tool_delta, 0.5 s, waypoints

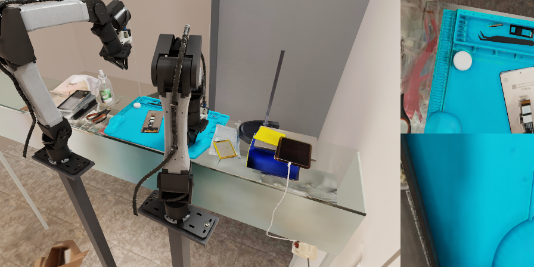R -26 572 719, 0 100 5, 90 2 -44, 8. L -291 368 915, 10 90 42, 97 0 -23, 13. Camera 591, 0 60 80, 100 -1 0

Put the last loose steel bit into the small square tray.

R484501501498495500500 L500500500500500500501
